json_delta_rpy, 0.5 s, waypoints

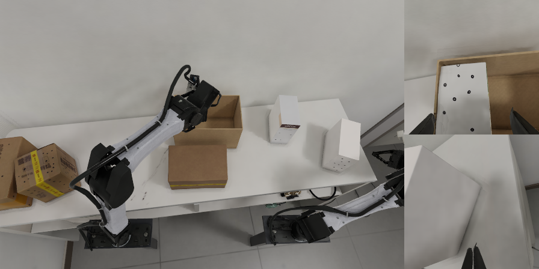R 254 -634 95, 60 46 -65, 4 -83 -56, 0. L 403 71 201, 66 10 -75, -4 -99 -17, 75. Camera -83 45 920, 46 -3 -89, -3 -100 2

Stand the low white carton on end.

{"right": {"position": {"x": 4.1, "y": 4.4, "z": 79.8}, "rotation": {"roll": -14.6, "pitch": 17.7, "yaw": -14.7}, "grip": 0.87}, "left": {"position": {"x": -1.5, "y": 53.9, "z": 64.8}, "rotation": {"roll": -5.1, "pitch": 2.2, "yaw": -16.2}}}
